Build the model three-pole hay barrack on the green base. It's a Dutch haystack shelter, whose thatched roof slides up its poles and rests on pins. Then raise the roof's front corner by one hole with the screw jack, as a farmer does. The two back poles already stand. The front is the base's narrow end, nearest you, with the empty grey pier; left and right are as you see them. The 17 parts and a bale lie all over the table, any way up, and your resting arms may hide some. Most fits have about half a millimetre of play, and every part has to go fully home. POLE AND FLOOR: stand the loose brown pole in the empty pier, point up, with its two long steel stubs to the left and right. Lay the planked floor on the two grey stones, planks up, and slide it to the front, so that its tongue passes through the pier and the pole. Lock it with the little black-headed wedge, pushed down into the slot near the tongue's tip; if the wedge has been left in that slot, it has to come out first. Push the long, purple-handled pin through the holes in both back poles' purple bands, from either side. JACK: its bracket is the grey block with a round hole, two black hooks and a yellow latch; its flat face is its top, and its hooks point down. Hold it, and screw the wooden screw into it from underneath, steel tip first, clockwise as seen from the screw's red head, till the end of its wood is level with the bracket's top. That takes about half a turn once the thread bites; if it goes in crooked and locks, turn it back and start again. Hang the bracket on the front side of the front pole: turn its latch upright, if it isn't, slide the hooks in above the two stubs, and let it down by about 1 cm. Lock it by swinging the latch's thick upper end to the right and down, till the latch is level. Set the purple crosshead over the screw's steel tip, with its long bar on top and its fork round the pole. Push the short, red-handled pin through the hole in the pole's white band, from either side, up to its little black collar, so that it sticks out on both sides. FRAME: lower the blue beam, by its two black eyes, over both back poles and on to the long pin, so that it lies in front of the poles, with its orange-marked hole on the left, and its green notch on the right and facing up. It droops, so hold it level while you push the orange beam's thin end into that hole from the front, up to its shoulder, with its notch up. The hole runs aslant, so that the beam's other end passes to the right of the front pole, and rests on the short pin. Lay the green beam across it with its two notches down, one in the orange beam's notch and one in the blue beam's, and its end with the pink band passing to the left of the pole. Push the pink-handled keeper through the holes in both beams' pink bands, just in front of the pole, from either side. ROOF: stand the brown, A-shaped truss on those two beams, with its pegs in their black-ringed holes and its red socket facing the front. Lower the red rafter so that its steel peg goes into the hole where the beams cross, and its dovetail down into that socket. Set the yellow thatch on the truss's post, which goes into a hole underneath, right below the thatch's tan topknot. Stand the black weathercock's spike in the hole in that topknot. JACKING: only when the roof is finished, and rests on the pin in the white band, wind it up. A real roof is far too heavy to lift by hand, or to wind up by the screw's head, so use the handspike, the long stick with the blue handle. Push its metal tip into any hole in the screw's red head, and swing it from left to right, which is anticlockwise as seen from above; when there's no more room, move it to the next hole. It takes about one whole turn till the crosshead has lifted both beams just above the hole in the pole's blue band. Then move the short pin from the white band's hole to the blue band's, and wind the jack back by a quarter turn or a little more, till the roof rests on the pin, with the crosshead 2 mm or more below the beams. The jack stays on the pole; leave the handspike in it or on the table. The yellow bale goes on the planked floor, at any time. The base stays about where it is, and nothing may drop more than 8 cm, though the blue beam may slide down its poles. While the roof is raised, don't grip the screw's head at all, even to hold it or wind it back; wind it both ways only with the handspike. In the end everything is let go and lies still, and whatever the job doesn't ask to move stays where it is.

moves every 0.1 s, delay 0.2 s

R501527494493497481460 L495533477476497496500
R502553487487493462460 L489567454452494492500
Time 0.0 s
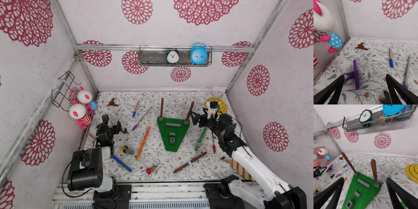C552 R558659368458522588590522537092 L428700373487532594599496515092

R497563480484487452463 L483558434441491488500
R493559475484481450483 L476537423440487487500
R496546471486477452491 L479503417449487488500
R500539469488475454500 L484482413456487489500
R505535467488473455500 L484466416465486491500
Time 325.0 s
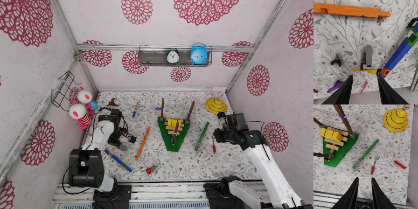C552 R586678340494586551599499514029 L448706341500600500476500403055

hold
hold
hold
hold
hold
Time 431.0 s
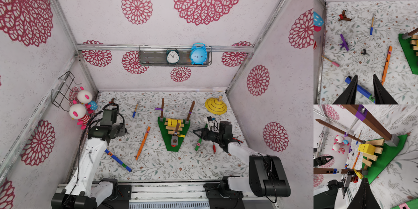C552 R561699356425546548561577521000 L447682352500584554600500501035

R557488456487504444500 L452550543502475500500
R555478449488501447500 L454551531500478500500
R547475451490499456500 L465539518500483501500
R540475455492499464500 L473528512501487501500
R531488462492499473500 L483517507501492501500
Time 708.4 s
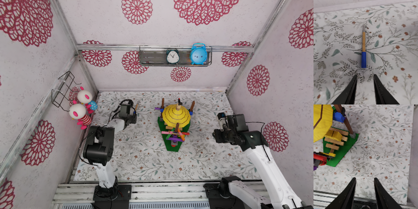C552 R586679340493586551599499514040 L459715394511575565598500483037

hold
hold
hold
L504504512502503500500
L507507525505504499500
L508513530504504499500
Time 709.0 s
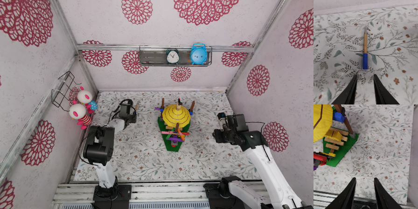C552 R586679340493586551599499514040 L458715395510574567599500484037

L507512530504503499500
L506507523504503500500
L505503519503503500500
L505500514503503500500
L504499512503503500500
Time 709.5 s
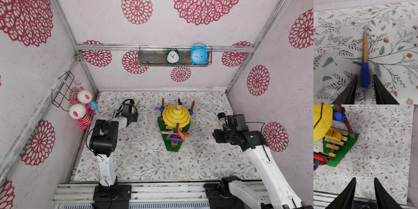C552 R586679340493586551599499514040 L459723402511573567599500484037

L504499509502503500500
L504500508
L504499507
L504498505
L504497504
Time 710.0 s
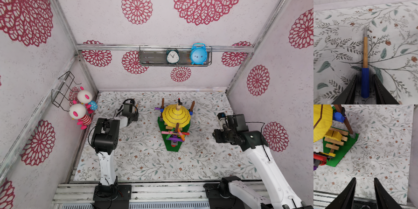C552 R586679340493586551599499514040 L460724405511573568599500484037

L504498503
L504498503
L503498503
L502498502
L502498501
hold
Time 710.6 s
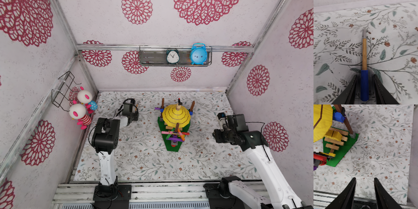C552 R586679340493586551599499514040 L460724406512572568598501482037

hold
hold
L500499500500499500463
L500499500500499500463
L500499500500499500485
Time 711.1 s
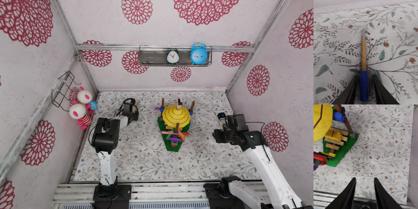C552 R586679340493586551599499514040 L460724406513572568598501481026

L499499500500499500485
L499500500500499500485
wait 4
R484497511502510519500 L503486497499505502490
R468494522505519538500 L507474493498511504490
R462498524503524549500 L512455482504519507490
R461500521500525552500 L516437471511526509490
R463498517496524553500 L518438450515532511490
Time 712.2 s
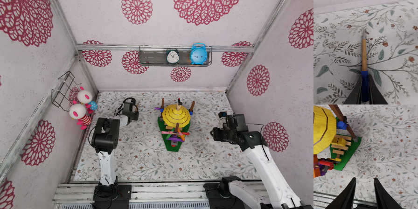C552 R582679343484583553599516504040 L461723406514574566597502477015

R464494514495522553500 L520452433515535512490
R465490511492519553500 L524475421512536513490
R466488507490517553500 L530488419511537513490
R468486503487514552500 L539492424513538511490
R469485499485512552500 L544492428514539509490
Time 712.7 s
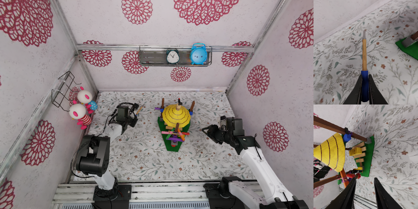C552 R570683347454570555568567472040 L466705384529567568583519447015

R473485494482509549500 L545496430515539508490
R475486490481506547500 L543502429514539507490
R480490487481503540500 L536509427514537506490
R484496485482501534500 L531513426513535505490
R488494488487500526500 L522512440512525503490
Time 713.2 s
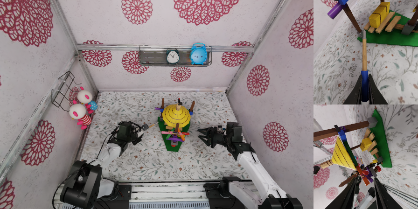C552 R563684346429549551516581444040 L482705355551563558548535420015

R491492490491499519500 L516509454510517501490
R493491493495499513500 L515506471508509499490
R496493495497499508500 L517504481505506498490
R497496496498499505500 L517505487503504499490
R498496497499499503500 L514506489501503499490
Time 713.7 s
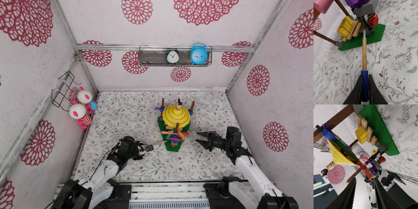C552 R560686342419537546493571430040 L491710334564560549523545414015

R498495498 L507507491
R498496498 L501507494
R498496498 L498504496
R498496498 L498504496
R499496499 L498505496
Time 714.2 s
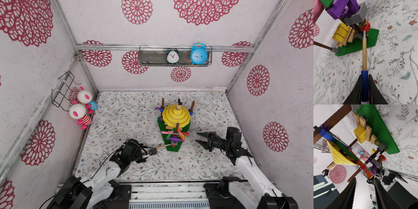C552 R560686342419536545492570429040 L496710332566559547519547414015

R499497499 L498505495
L499504496
L500501498
hold
L501498500
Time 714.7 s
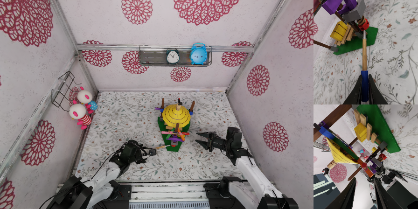C552 R560685341418535545492570429040 L495712331565560547520546414015

hold
hold
hold
hold
hold
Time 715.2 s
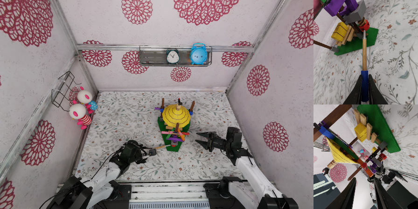C552 R560685341418535545492570429040 L495711331566559547520547414015

L504494506509508500490
L508488512518516500490
L506491515518517501490
L502497516515514502490
L500499513510509502490
L499500512507506502490
L500498509505504501490
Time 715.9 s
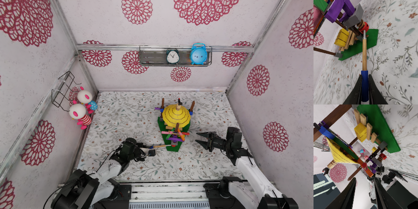C552 R560685341418535545492570429040 L496711335570554546509557419015

L501497507504503501490
L502495506503502500490
L502495505
L502496505
L502496505
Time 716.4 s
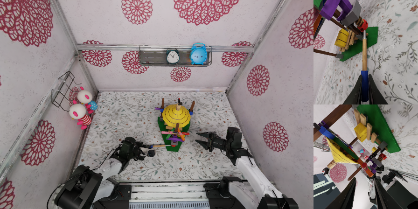C552 R560685341418535545492570429040 L495712336571554546506560421015

L501497505
L501497504
L500498501
L500500500
hold
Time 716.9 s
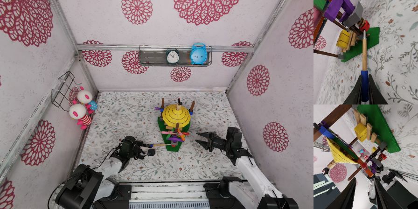C552 R560685341418535545492570429040 L496711337571553546505562421015

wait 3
L500501501
L500502503499500501490
L503502503499501501490
L507500502499502500490
L508500501
L510500500499503500490
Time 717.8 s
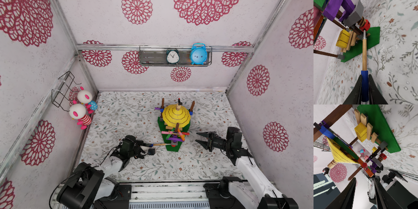C552 R560685341418535545492570429040 L496711338571553546505561421015

L511499500499503500490
L512498500499504500490
L508499499
L505500498
L504500497
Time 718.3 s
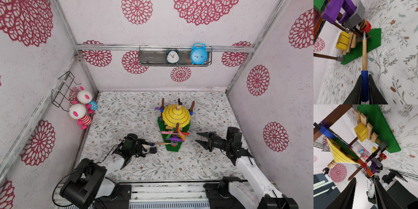C552 R560685341418535545492570429040 L498711340572554544503561421015

L504500497
L503500497
L503500497
L503500497
L503500497
L502500498
L502501498
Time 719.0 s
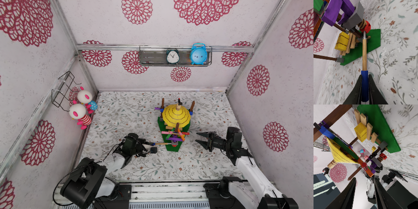C552 R560685341418535545492570429040 L499711340572554543502560420015

L501501498
L501501498
L501501498
L501501498
L501501498
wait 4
L502500499500506500490
L503500499501513500490
L499500509500507499490
L495501517498500499490
L489512505490489503490
L482523495483480508490
L485515485482474508490
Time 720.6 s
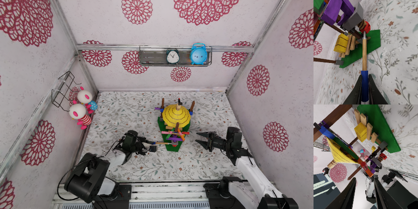C552 R560685341418535545492570429040 L500711341575554538498559419015

L488506477481471507490
L488505475479469504490
L489506477478470501490
L491507480477471497490
L494506481477471495490
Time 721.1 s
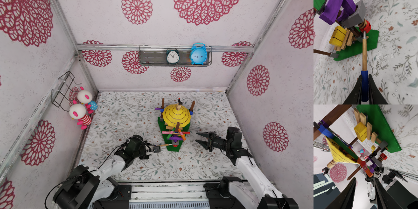C552 R560685341418535545492570429040 L501710334565563543515546412015

L496504483477472493490
L498503484478472492490
L500501486479473491490
L501499487480473490490
L502497490482473489490
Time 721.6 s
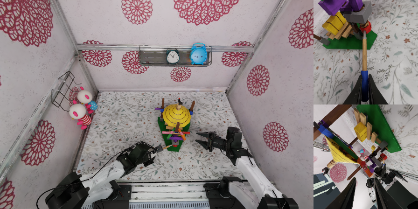C552 R560685341418535545492570429040 L503710326558568544541522412015

L504495492483473487490
L505494494485472487490
L505493497487471487490
L503494499490470489490
L501496500492468490490
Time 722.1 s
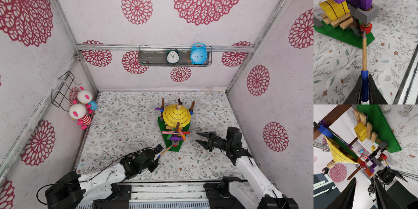C552 R560685341418535545492570429040 L507711319556570544564496424015

L502497500494468492490
L504497500495467492490
L509495500495467491490
L514494499495468488490
L518492500494468483490
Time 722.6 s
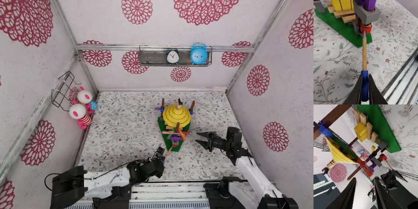C552 R560685341418535545492570429040 L513710312551569551580482443015

L521490501494468479490
L522488503493468475490
L522487505494468472490
L522487507495467469490
L522487509496467467490
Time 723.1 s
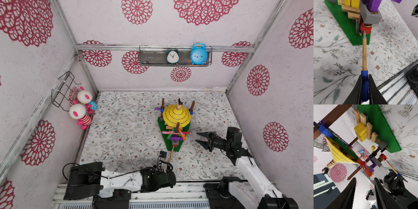C552 R560685341418535545492570429040 L521710307545566560589465471015

L523489508498469470490
L522492508499472474490
L518494508501477480490
L513496508502481484490
L508496507502487489490
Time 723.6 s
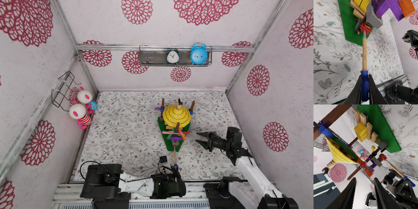C552 R560685341418535545492570429040 L532710305544555571579438500015

L506498506501491493490
L503497506501494496490
L501498506501496498490
L499498506501497499490
L499498506502497500490
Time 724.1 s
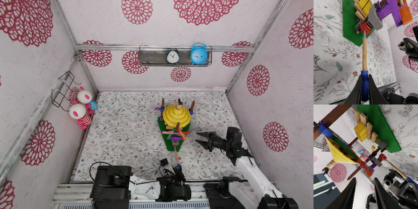C552 R560685341418535545492570429040 L535710305541550576571430508015

L499498506502497500490
L499498506502497500490
L499499505
L499499505
L498498505
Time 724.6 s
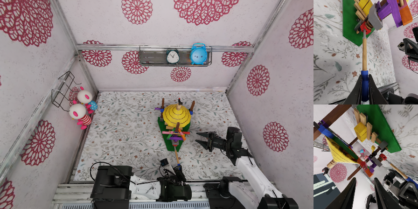C552 R560685341418535545492570429040 L536710305541550576570429509015

L498498504
L498498503
L499498502
L499498502
L499498502
L499498502
L499498502
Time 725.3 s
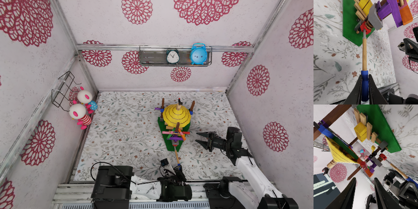C552 R560685341418535545492570429040 L536710305541550576570430509015

L499498502
L499498502
L499498502
L499499502
L499499502
L500498497500508500490
L500498492500517500490
L487504492497516502490
L477507493493513503490
L478507488494512509490
L480508483496513517490
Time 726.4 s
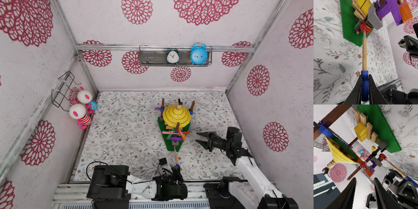C552 R560685341418535545492570429040 L533711305545550573573432502015

L481511478501522529490
L480513475504529538490
L477508479507538540490
L473503485508543539490
L468501491508547532490
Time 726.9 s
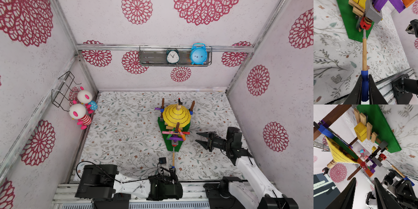C552 R560685341418535545492570429040 L527711302545561566586452486015

L464505495507550527490
L456513503508549524490
L453515506509548520490
L460511513514545517490
L469504517518544515490
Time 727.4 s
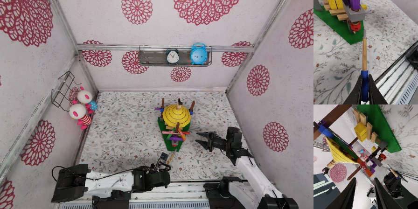C552 R560685341418535545492570429040 L515708305552569550579484441015

L482500518523545515490
L489498517527545514490
L495496516531546513490
L500491519535546510490
L504484524541547506490
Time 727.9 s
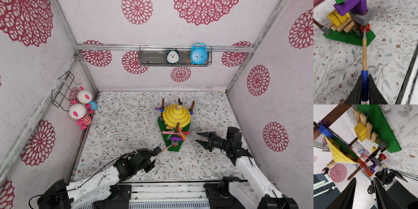C552 R560685341418535545492570429040 L501707320555570546551516415015

L508481527545548504490
L508483530546546502490
L509481533547544499490
L505492533538536497490
L502500532530528496490
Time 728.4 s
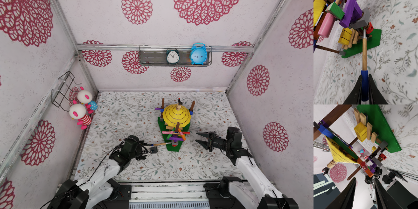C552 R560685341418535545492570429040 L496705337565558549509558419015

L507503520520519494490
L512499512513512493490
L520490496510511493490
L522488485506510493490
L519489482504510494490
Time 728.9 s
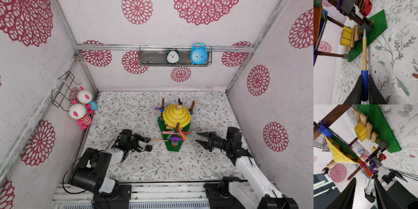C552 R560685341418535545492570429040 L492713349572550547493574433015

L513493483501508495490
L507495485500506495490
L506495486499505495490
L506495486499505495490
L506495486499505495490
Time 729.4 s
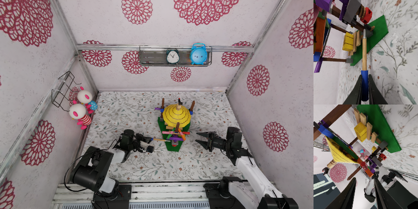C552 R560685341418535545492570429040 L496711348575547547491577437015

L507495488499505495490
L506495491499504496490
L504497495499503497490
L502498497
hold
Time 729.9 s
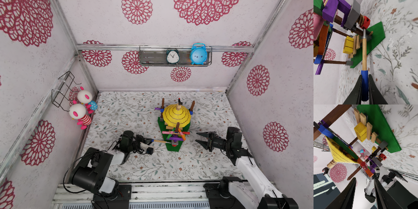C552 R560685341418535545492570429040 L497710345578544544492577437015

hold
hold
hold
L504497503507507499490
L508492506514514497490
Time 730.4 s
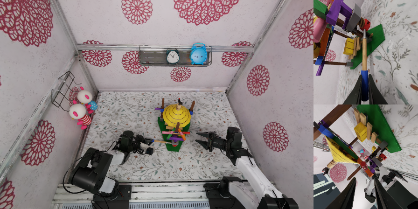C552 R560685341418535545492570429040 L497710345579543543492577437015

L508496511515516497490
L507498515514515498490
L504497518513511498490
L502498518511509499490
L500500518508505499490
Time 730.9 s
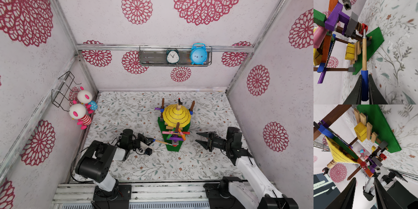C552 R560685341418535545492570429040 L499710346586537535487583445015

L499502517505502500490
L498503514504500501490
L498502513503499501490
L497502512503498502490
L497502512503498502490
